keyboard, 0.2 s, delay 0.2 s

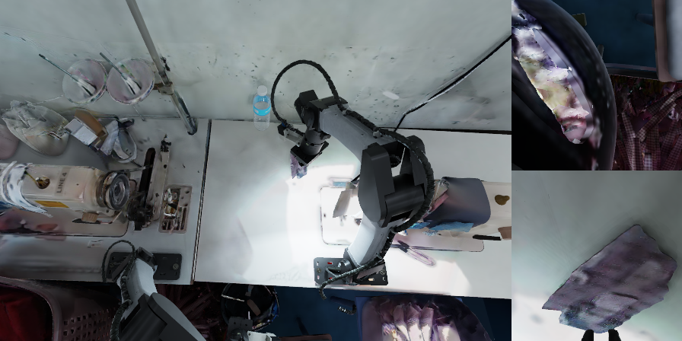R 153 744 333, -7 99 -10, 71 12 69, 10. L -40 898 -143, 1 99 14, -15 13 -98, 6. Camera 782, 1 93 38, 100 -1 0

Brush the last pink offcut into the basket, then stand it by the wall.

R> d2 r1 w4 x1 L> x6
